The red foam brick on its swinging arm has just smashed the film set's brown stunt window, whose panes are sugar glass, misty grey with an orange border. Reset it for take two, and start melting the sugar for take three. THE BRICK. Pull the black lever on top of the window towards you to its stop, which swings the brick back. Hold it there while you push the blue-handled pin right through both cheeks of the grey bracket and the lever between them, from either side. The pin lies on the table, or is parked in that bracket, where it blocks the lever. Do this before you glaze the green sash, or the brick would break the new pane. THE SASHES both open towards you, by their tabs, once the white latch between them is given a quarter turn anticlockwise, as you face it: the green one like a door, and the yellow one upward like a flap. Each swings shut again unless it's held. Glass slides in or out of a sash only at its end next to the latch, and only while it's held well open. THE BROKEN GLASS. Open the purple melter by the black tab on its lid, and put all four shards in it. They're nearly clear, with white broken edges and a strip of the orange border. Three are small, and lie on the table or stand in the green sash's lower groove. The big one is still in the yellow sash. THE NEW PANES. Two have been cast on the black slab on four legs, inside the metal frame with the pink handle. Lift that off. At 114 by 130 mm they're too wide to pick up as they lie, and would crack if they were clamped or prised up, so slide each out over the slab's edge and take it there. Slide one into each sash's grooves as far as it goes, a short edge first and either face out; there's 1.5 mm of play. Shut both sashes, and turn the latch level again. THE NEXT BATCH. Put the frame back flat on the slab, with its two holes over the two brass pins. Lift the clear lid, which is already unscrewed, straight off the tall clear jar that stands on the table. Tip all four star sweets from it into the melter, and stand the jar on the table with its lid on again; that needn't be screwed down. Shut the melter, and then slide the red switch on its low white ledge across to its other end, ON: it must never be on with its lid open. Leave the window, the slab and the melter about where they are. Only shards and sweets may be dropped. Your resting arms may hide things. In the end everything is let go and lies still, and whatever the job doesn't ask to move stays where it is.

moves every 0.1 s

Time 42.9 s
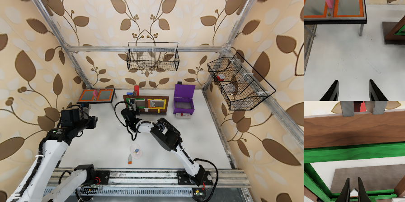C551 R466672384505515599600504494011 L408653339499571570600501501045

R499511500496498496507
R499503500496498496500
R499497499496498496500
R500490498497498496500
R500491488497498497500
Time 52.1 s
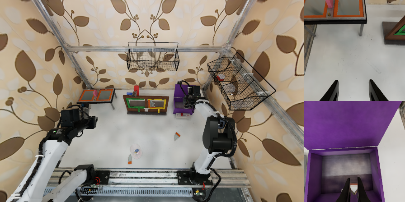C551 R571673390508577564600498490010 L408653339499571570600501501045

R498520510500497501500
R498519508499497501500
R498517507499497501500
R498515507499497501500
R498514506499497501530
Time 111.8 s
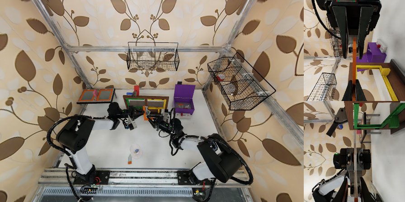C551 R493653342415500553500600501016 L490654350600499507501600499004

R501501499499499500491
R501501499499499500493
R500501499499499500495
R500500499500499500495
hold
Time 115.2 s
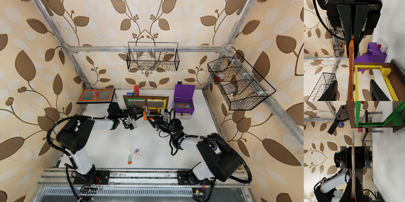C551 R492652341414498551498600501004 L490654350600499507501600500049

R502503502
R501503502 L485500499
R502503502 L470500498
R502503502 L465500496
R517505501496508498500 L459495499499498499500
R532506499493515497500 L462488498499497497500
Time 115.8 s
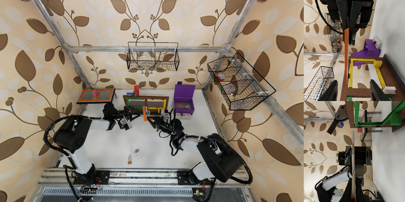C551 R494653340414499552499600500004 L480657351599500511500600495049

R534506498493516497500 L470486496499498496500
R540504503492520497500 L472487500496495495500
R543510506490522496500 L474487504493492494500
R540515505489520495500 L477488504493492494500
R543516507488522495500 L474487508491489493500
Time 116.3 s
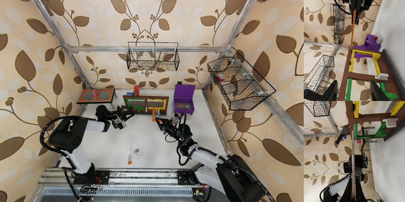C551 R507651338426502567499600496004 L470655353598496519506599485049

R546519508486523494500 L472486511490486493500
R539520508487520495500 L475488510492488494500
R541520512486522494500 L473486512491486493500
R543523517484523494500 L471485513490484492500
R536520515487520495500 L475487510492487494500
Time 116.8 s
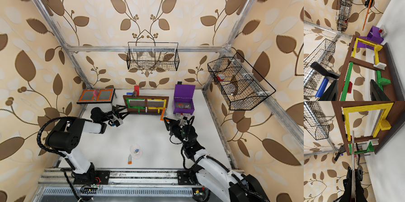C551 R522655341444514582501599484004 L461655357594494534517594471049

R536512521489521495500 L473486512492486494500
R535506527489522496500 L472487513491485493500
R530501525492519496500 L475489510492487494500
R531501530492520496500 L474491511490486494500
R532504532491521496500 L473491512489485494500
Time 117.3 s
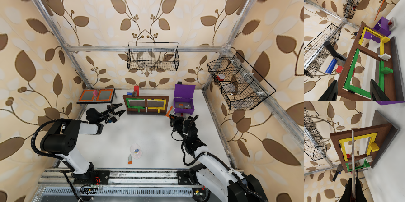C551 R531657349462524589500596474004 L453652361587493548528589463049

R530503531491520496500 L474492511490486494500
R532501533492522496500 L472493512488486494500
R533501534491523496500 L470495513487485493500
R531502532492521496500 L473496511488486494500
R534502532491522496500 L472495511488485494500
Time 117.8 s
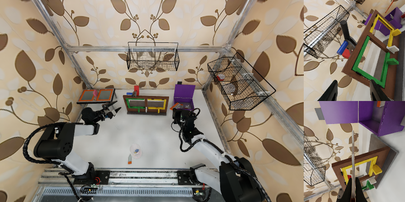C551 R540658362483534593496594465004 L444651366578495562540580456049

R535503532491523495500 L471496512487485494500
R532502529491521496500 L472496510488486495500
R534503529491522495500 L470496511488485494500
R537504529490523495500 L470495513487485494500
R534505526491521495500 L473494512489486495500
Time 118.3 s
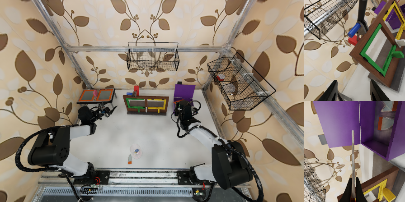C551 R549658376504541591490591459004 L435652370567503574553569450049

R535507526490522495500 L469491514489485494500
R535510526489523495500 L466488516488484494500
R529509519491519495500 L472488513491487495500
R525518513492515495500 L470488513490485495500
R521527507493511495500 L469490513488484494500
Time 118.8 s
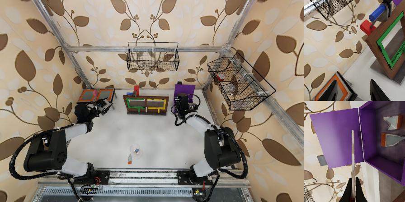C551 R556662385520548586484588455004 L426652375555512583565556449049

R517534510495509496500 L462488515486482493500
R514535512497507496500 L459486516486480493500
R511519509500506497500 L459487516485480493500
R511508504501505497500 L460490514484480493500
R511500500501505497500 L459490514483480493500
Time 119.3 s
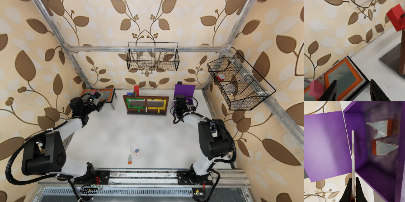C551 R557672389523550584483587453004 L413649382537525590581539456049

R511501498499505497500 L459492513483479492500
R511503497498505497500 L460495513482479492500
R511504496497505497500 L461501514481480492500
R511504496497505496500 L462508515480480492500
R511504496497505496500 L463512515480480492500
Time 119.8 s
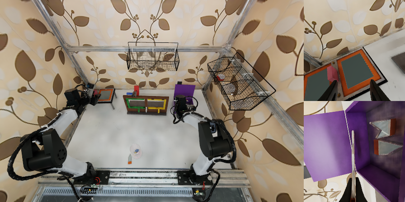C551 R557671389523549584483587454004 L400647389519541589592523470049

R511504496497505496500 L466514515480479492500
R511504496497505496500 L467513516480479492500
R510504496497504496500 L470513516482480492500
R510504496497504496500 L474512513484482493500
R509504496497504497500 L478512509486485494500
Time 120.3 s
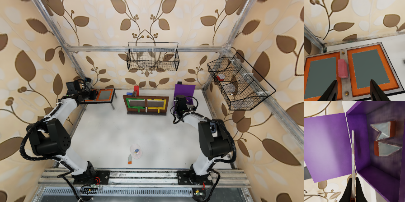C551 R558671389524549584483587454004 L391652397505560580599508488049

R508505496497503497500 L482510507488487496500
R508505497497503497500 L486507506491490497500
R507505497497503497500 L488505505493492498500
R507505497497503497500 L489504505495493498500
R507504497497503497500 L490502506496494499500
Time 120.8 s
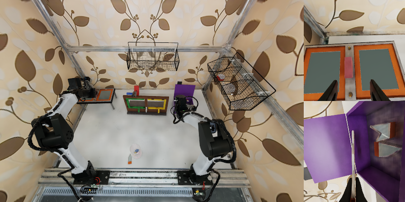C551 R558671389525549584483587454004 L387656400499569573600502499049

R507505497497503497500 L490501507496494499500
R506505497497503497500 L491500507496494499500
R506505497497502498500 L492498505498496500500
R506505497497502498500 L493498502
R506505497497502498500 L495497501
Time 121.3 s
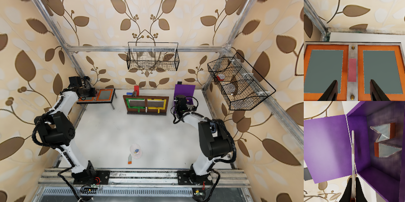C551 R558671389525549584483587454004 L385658401497572569600500504049

R506505497497502498500 L495495502
R506505497497502498500 L495495503
R505505497497502498500 L495494503
R505505497497502498500 L495494503
R504504497498502498500 L495494503
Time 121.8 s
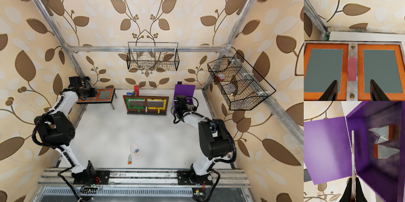C551 R559671389526549583483587454004 L385658401497573569600500504049

R503503498498501498500 L495494503
R503503498 L495494503
R502503498 L495494503
R502503498 L496494503
R503503498 L498495503
R502503498 L499497503
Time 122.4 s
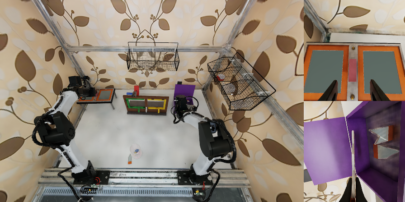C551 R559671389526549583483587454004 L385657401497572569600500504049

R502503498 L499498502
R502503498 L499499502
R502503498
R502503498
R502503498
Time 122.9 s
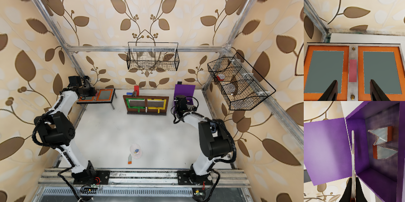C551 R559672389526550583483587453004 L385656401497572570600500504049

R502502499
hold
hold
L499498501
L499498501
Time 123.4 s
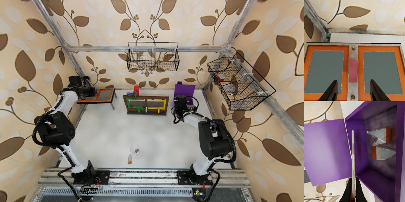C551 R559672389527550582483587453004 L385657401497572569600501504049

hold
R500501500500500499531 L500504505501500500495
R500501500500500500531 L499511508500500500495
R500500500500500500519 L499516511
L498519512
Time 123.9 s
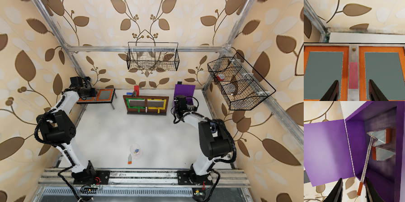C551 R560672388527550582484587453034 L385661403497573569600501504045

L498515511
L498511511
R499489491 L499505509
R500477481 L499502507
R500470477 L499500505
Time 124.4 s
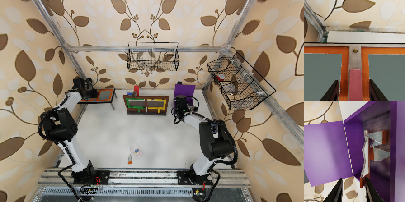C551 R560671386528551581484586451034 L384666406497573568600501504045

R498461472502499498528 L499498503501500501493
R496463471503497496528 L499498502501500501493
R492478472502492490515 L500493502501500500486
R488488476502487485500 L500488501500500500486
R486492481503484482500 L500483501500500500486
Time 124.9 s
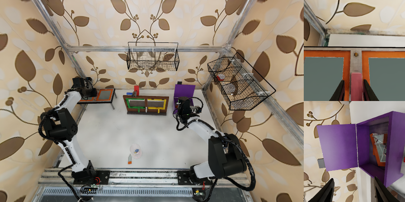C551 R560662376527547584496588452062 L383663408496571570600502504025

R485488485506482480500 L500483499499499500486
R483480488510481480500 L501483496497500499486
R480476490511479481500 L500479495497499500489
R478475491512478481500 L501469495498499500491
R477475491512478481500 L501460494500499500495
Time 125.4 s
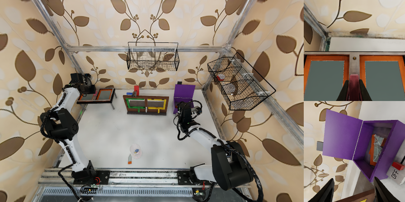C551 R557661370520538590528586457062 L384656408496572569600501504014

R477477490512478481500 L500467494500499500495
R476476490511477481500 L500480494500499500495
R476476489511477481500 L501493495
R476476488511477481500 L501497495
R476478487511477481500 L500494498
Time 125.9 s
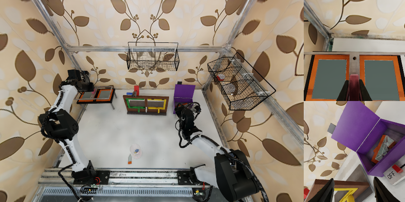C551 R552659366507529595556578472062 L384651407495573568600502504014

R476480487511476481500 L500492499
R476480486511476481500 L500492500
R476480486511476481500 L500492500
R476480485511477480500 L500491501
R478481485511477480500 L500491501
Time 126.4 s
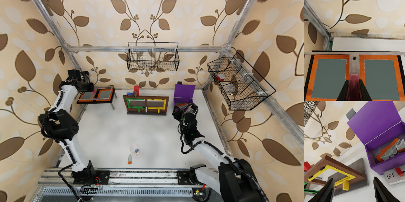C551 R546656361489524596578562494062 L384651407495574567600502504014

R478483484511477480500 L501491501
R479484483510477481500 L501491501
R482487487508482486500 L500491501
R482489487507483487500 L500491501
R483493487505484488500 L500491501
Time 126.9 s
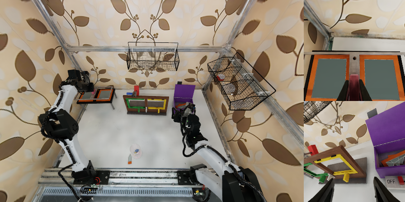C551 R541652357475520595589544514062 L384651407495574567600502505014

R484494486504484488500 L500491501
R487494488504487492500 L500491501
R487495489504488493500 L500491501
R487494489504488492500 L500491501
R487494487504487491500 L500491501
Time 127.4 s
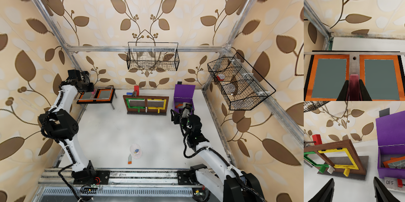C551 R539652354467522592591532526062 L384651407495574567600502505014

R487492487504487491500 L500491501
R489492490504489495500 L500492501
R490492492503492498500 L500492501
R492491494503494500500 L501492501
R493491495503495501500 L501492501
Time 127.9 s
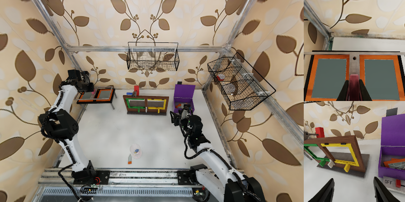C551 R538653353463524590592525532062 L384651407495574567600502505014

R493490496503495501500 L500491501
R493490496503495502500 L500492501
R493490496503495502500 L500492501
R493489496503496502500 L501492501
R493489496503496502500 L500492501
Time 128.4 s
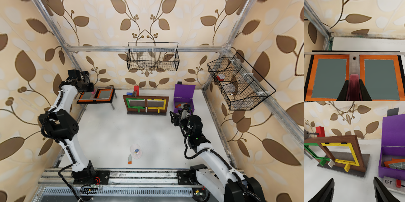C551 R537653352462524589591524532062 L384651407495574567600502505014

R494489496503496502500 L500492501
R494489496503496502500 L500492501
R494489496503496502500 L500492501
R494489496503496503500 L501492501
R493488496503496503500 L500492501
R493488496503496503500 L500492501
R494488497503496503500 L500492501
R494488497503496503500 L500492501
R493488496504496503500 L500492501
R494488496503496503500 L500492501
R494488497503496503500 L501492501
R494488497503496503500 L501492501
R494488497503496503500 L500492501
R493488496503496503500 L500492501
R493488496503496503500 L500492501
R494489497503497502500 L501492501
R495490498503497502500 L500492501
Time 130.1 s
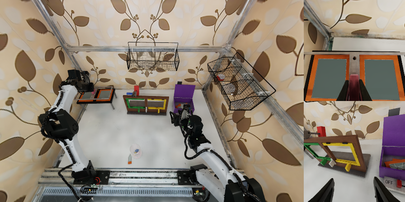C551 R537653352461524589591525533062 L384651407495574567600502505014

R495491498503497502500 L500492501
R495491498503497502500 L500493500
R495491498503497502500 L501493486
R495491498503497502500 L501493471
R495491498503497502500 L502494471
R496491498503498502500 L501490466
R496491498503498502500 L499489466504501500490
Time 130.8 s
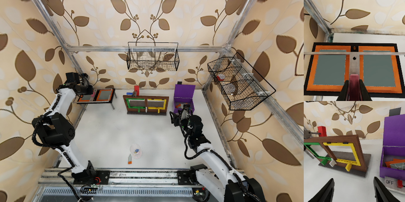C551 R537653352461523589591525534062 L385650398495574568600502505014

R496491498503498502500 L499496456
R496491498503498502500 L500497453
R496491498503498502500 L501496455
R496491498503498502500 L503497455502502500490
R496491498503498502500 L503499469502503500490
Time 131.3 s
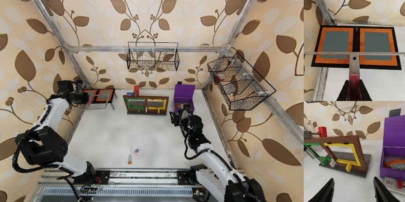C551 R537652352460523589591525534062 L384649379494573568600502506014

R497493499502498502500 L503503468
R498495500 L503507465
R498497500 L504511458
R498497500 L506520463
R498497500 L508529472
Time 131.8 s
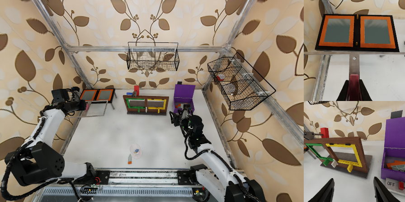C551 R536651351459522589590525536062 L385651366494572569600502506014

R499497500 L509536480
R499497500 L508542487
R499497500 L507540492
R499497500 L508540495503502501490
R499497500 L507527497504502501490
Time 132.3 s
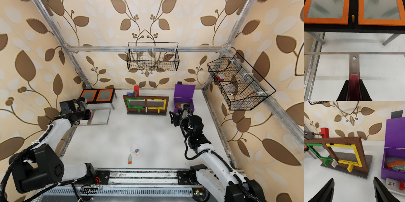C551 R536651351459522588590525536062 L387669359495575566600501506014

R499497500 L507527498504502501490
R499497500 L506527499504501501490
R499497501 L508532497503501501490
R500498501 L508533495
L505529497
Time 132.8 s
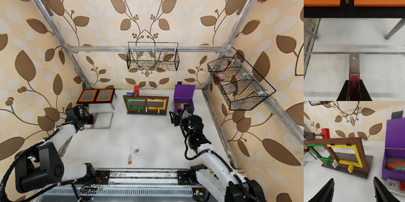C551 R536651351458521588590525536062 L389678358495572569600502504014

L502526499
L502525499
L502523498
L503522497
L503521496
